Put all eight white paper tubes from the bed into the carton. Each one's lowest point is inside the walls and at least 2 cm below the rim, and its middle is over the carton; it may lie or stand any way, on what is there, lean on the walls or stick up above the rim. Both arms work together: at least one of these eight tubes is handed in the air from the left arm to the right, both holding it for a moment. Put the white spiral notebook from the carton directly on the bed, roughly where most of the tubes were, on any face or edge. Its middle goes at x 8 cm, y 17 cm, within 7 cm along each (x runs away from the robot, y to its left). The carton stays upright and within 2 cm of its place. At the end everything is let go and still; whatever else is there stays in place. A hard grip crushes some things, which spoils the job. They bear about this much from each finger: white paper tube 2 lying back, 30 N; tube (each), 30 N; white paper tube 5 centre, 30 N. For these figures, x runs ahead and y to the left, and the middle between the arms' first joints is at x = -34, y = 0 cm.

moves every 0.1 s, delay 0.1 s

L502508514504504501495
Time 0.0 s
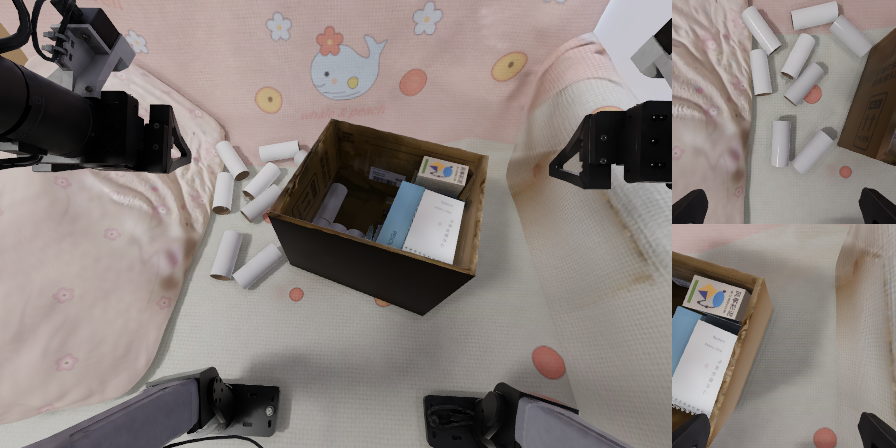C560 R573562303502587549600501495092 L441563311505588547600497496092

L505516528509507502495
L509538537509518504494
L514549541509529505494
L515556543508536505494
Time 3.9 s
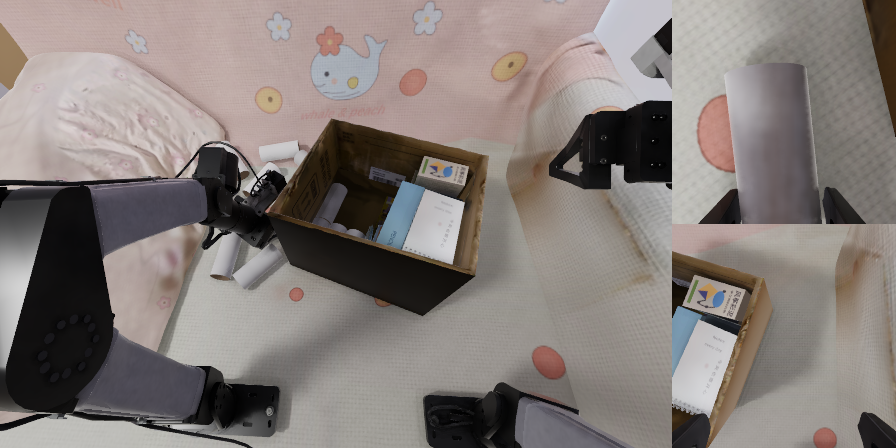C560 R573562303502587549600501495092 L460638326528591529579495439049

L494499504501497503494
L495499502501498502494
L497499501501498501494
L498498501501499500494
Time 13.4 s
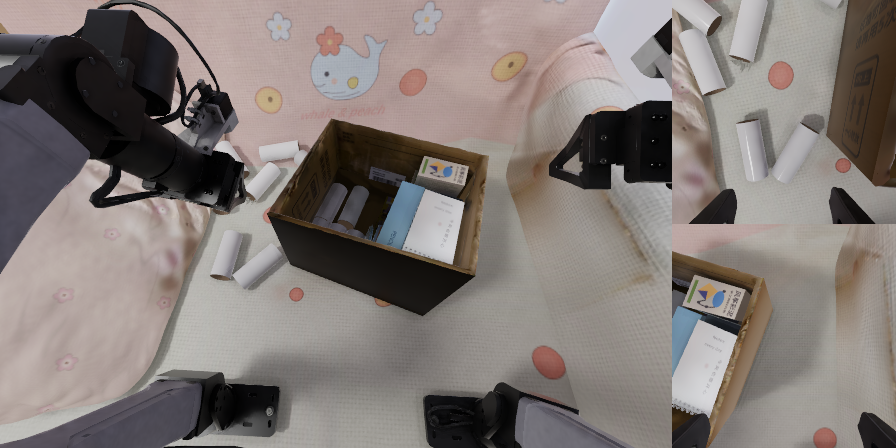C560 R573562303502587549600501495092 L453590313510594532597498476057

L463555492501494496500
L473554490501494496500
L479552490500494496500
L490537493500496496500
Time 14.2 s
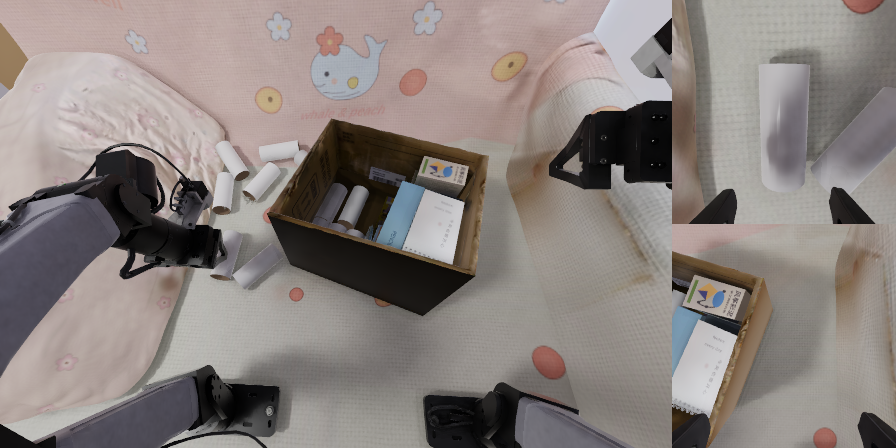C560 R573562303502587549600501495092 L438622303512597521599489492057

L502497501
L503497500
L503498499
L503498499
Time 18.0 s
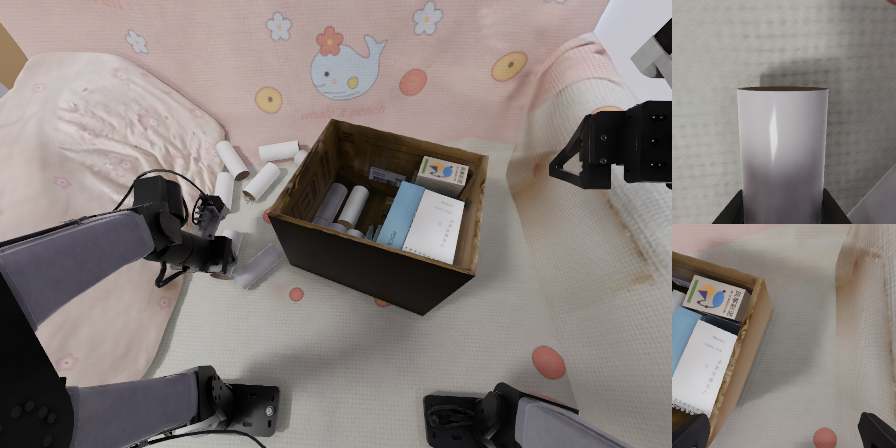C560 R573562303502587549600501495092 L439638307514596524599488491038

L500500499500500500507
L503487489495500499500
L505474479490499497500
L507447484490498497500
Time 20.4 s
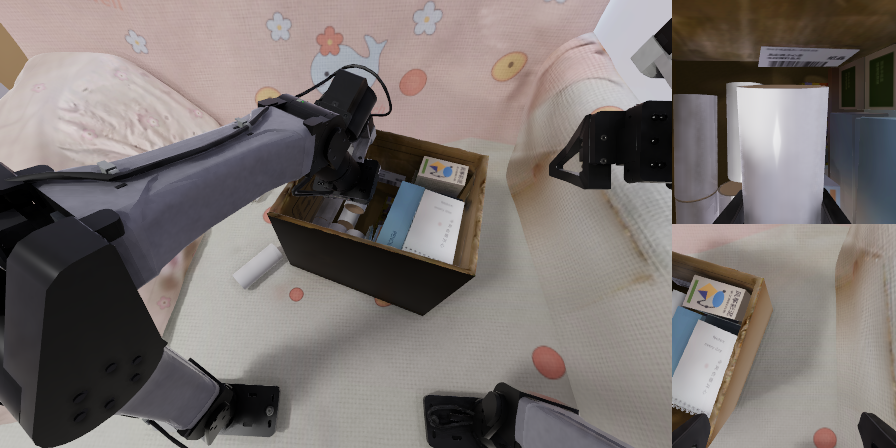C560 R573562303502587549600501495092 L511611329536589528589476462038

L519535511507502497500
L513525510505501498500
L509519508504500499500
L505508509504499499500
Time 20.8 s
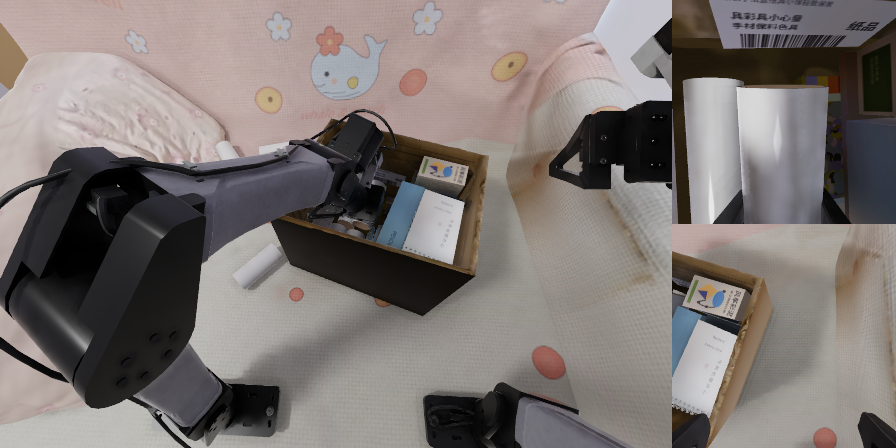C560 R573562303502587549600501495092 L516625329538588527588475459038

L503501509504499499500
L502498508504499499500
L502499507503499500500
L501499506503499500500
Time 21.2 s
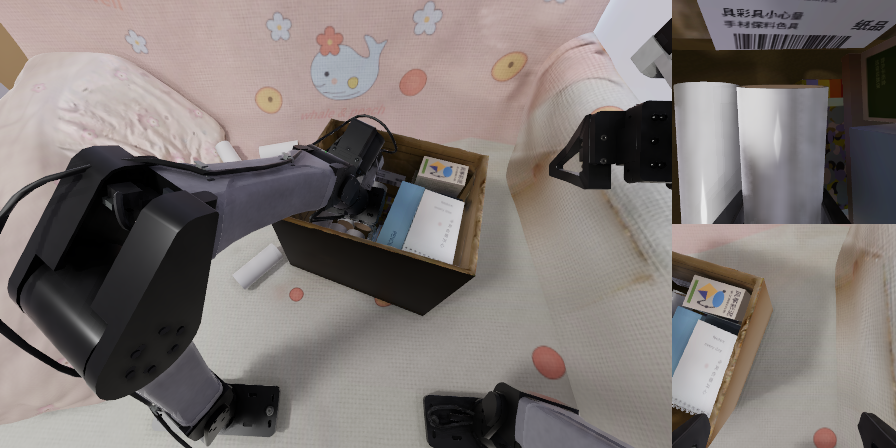C560 R573562303502587549600501495092 L516626329539588528587475459038

L501499506
L501499506
L500500505
L500500503
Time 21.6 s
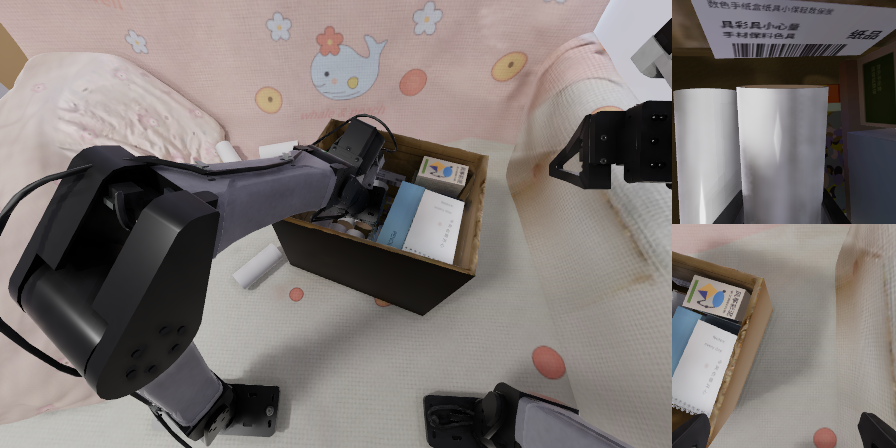C560 R573562303502587549600501495092 L517626330539587529587475458038

L499500502
hold
hold
hold
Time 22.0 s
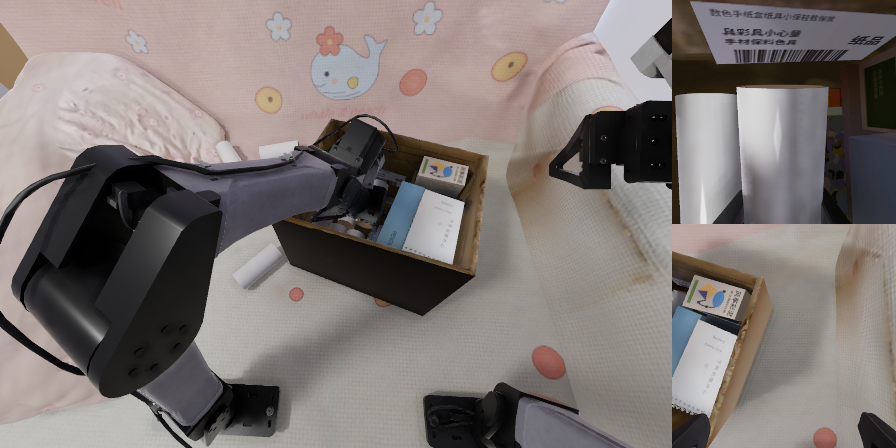C560 R573562303502587549600501495092 L517626331539587530587475458038

hold
L500499500500500500514
L500499500500500500511
L500499500500500500505
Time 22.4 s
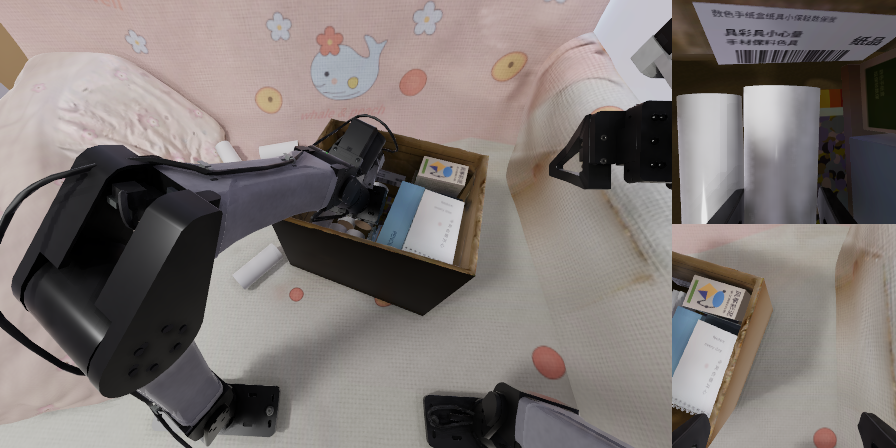C560 R573562303502587549600501495092 L517626331539587530588475458046

hold
hold
hold
L493492493497501502500
L487485487494501504500
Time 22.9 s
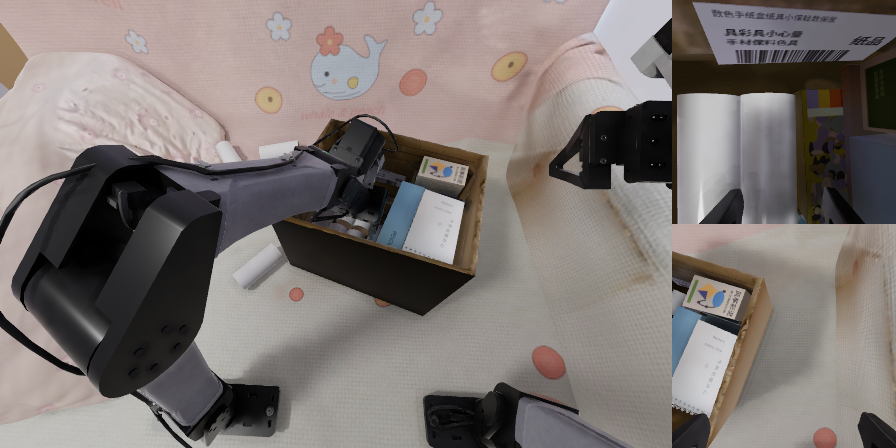C560 R573562303502587549600501495092 L517626331539587530588475459049

L480462485493501504500
L477437487495502503500
L475411489
L471400487500503500500
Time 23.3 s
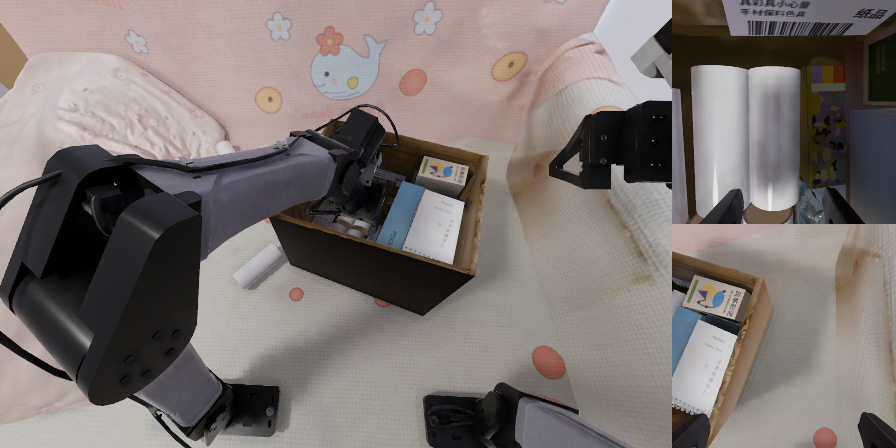C560 R573562303502587549600501495092 L513619328534591525589477460049

L468404474499505501509
L465413461498508502509
L457429448499512503505
L451437442501516503500
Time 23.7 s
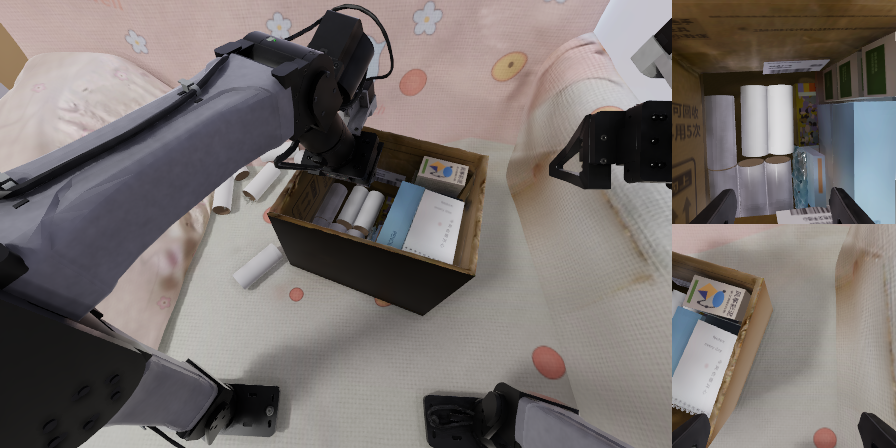C560 R573562303502587549600501495092 L506590327535589529588480457057

L441457442504518502500
L437471445508521501500
L435499451510521501500
L437521456511522502500
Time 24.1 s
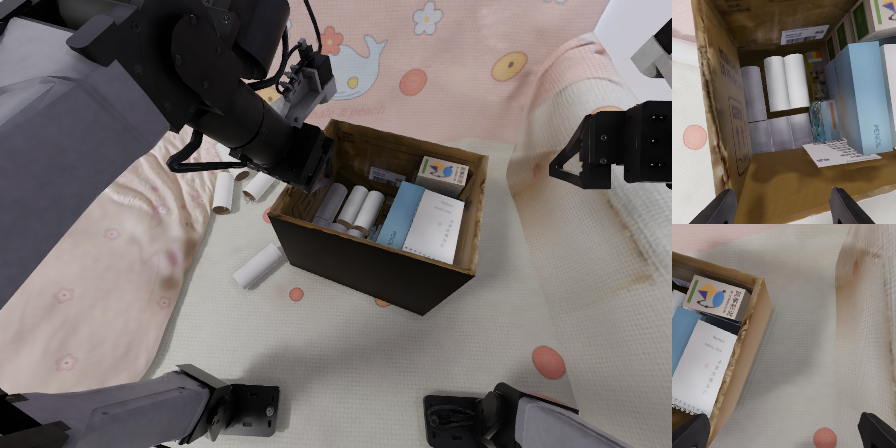C560 R573562303502587549600501495092 L487577314536587533583486446057

L444540467512521502500
L450547480516520501500
L460553492518519501500
L465556499520517501500
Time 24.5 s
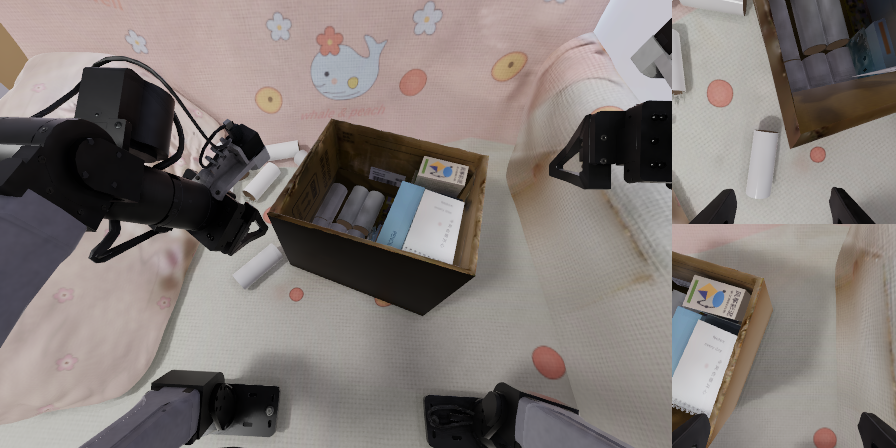C560 R573562303502587549600501495092 L464594303535588533578492438057

L477556502517515500500
L485555502515512499500
L496538501511509498500
L502527500507506496500
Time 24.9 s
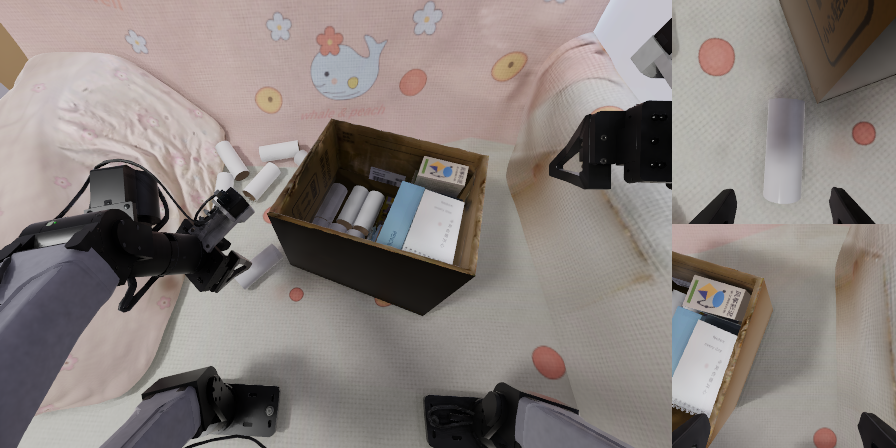C560 R573562303502587549600501495092 L454617299536587535573497432057

L505510503506505496500
L505501503505504496500
L505496501504503496500
L506496499503503495500
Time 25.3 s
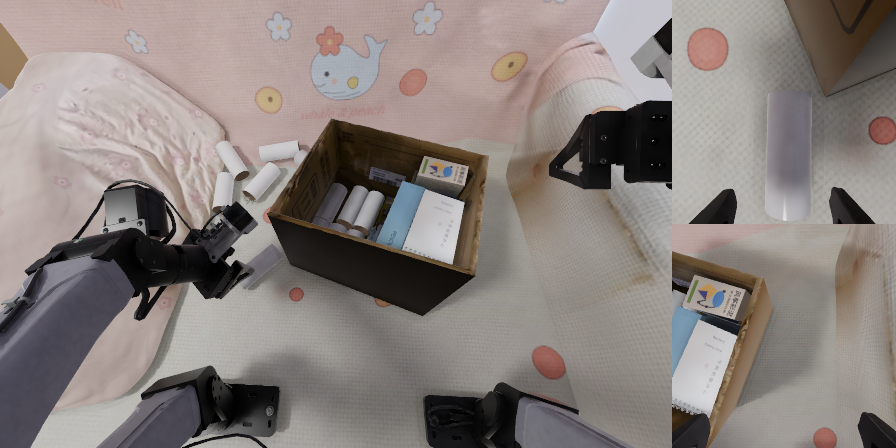C560 R573562303502587549600501495092 L453622300536586537571500430057

L506497498502502495500
L506497497502502495500
L506498497501502496500
L505498497501502497500
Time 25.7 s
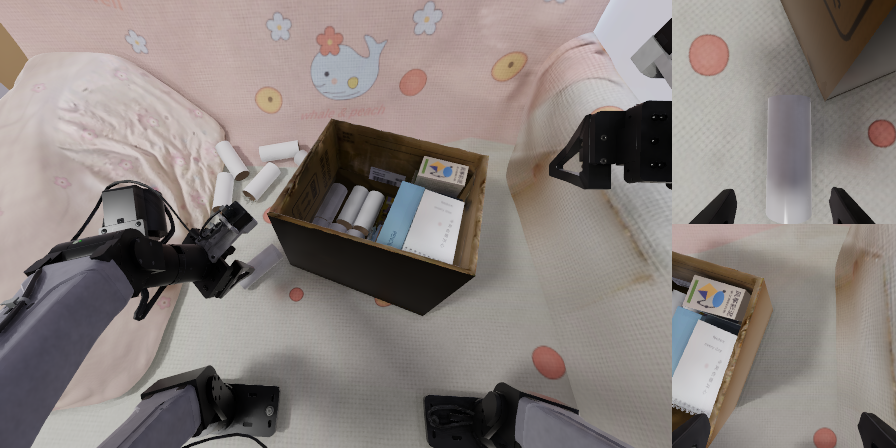C560 R573562303502587549600501495092 L454622300538584537571499429057

L503498498
L501499498
hold
hold
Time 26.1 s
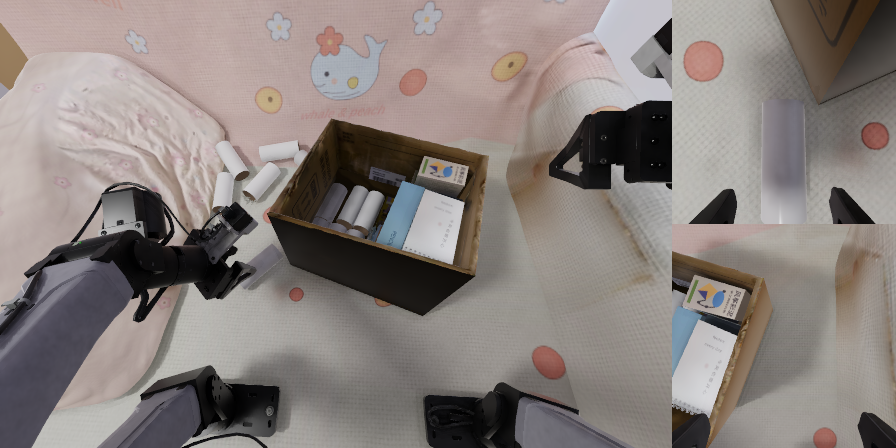C560 R573562303502587549600501495092 L454622300541583538570498428057

hold
hold
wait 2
L498514505502499501500
L495527512505500503500
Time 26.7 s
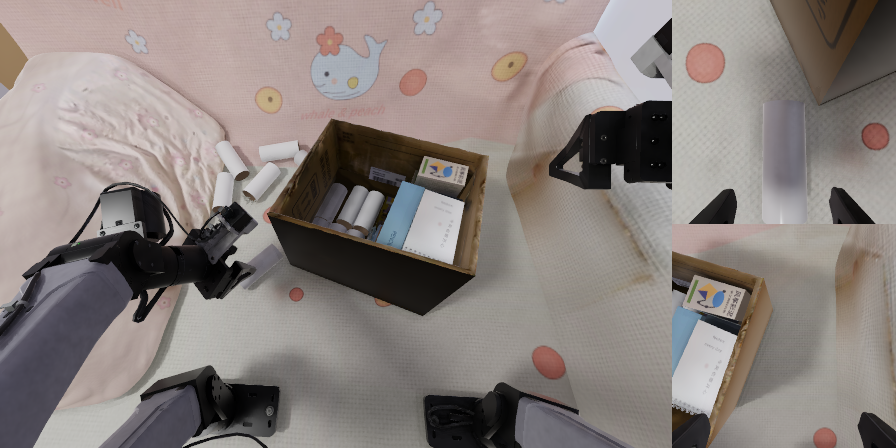C560 R573562303502587549600501495092 L455622300541583538570499428057

L496537511504500502500
L495539511503500502500
L496530508502500502500
L497522506501500502500
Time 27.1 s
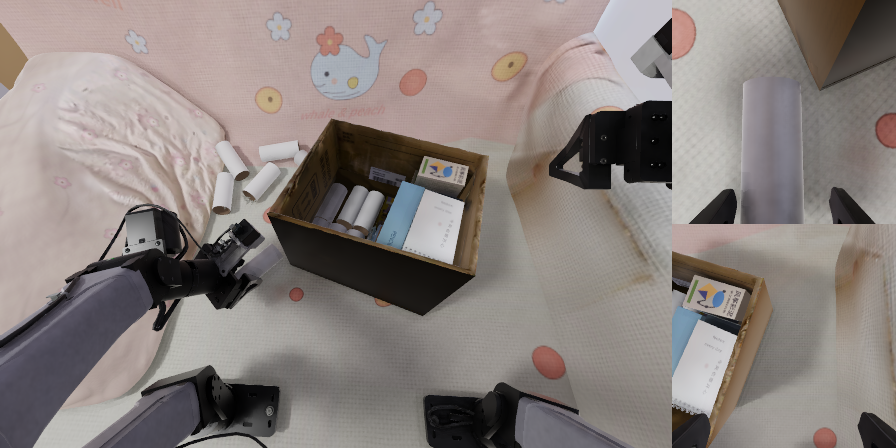C560 R573562303502587549600501495092 L455634298541584536569496428057

L497511508502500502495
L497506508502500502495
L497503507502500502494
L497503506501500502494
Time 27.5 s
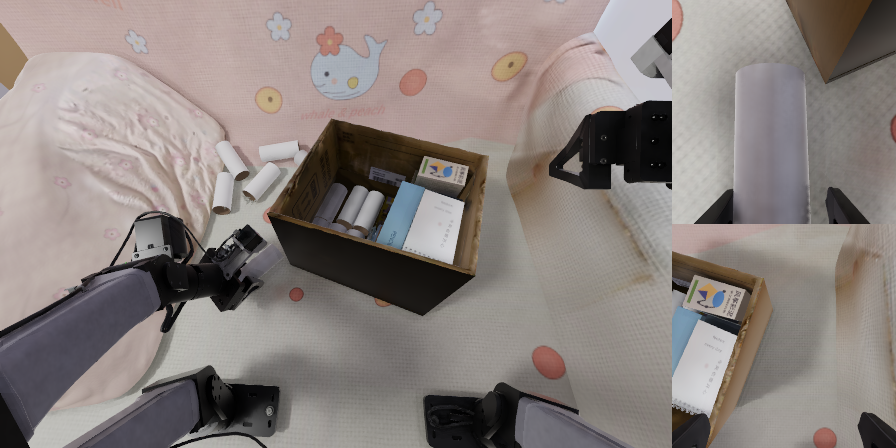C560 R573562303502587549600501495092 L455637298541584536569497428052

L498504504500500501494
L498503503500500501494
L498501503500500501494
L498500502501500501494
